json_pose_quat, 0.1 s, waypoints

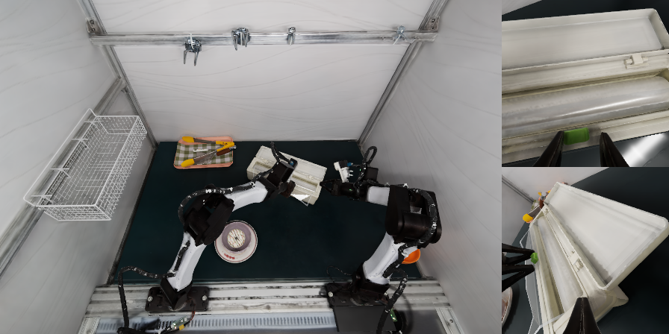R 409 -264 89, 54 72 -44, 39 -68 -62, 0. L 416 -107 92, 57 -45 -69, -63 -78 -1, 35. Camera -115 65 880, 62 -2 -78, -2 -100 0
{"right": {"position": [0.409, -0.264, 0.089], "rotation": [0.395, -0.846, -0.068, -0.353], "gripper": 0.000}, "left": {"position": [0.416, -0.107, 0.092], "rotation": [0.129, 0.866, -0.308, 0.372], "gripper": 0.035}}

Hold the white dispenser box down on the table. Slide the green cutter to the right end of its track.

{"right": {"position": [0.404, -0.264, 0.081], "rotation": [0.393, -0.854, -0.055, -0.336]}, "left": {"position": [0.389, -0.165, 0.096], "rotation": [0.167, 0.857, -0.314, 0.372]}}
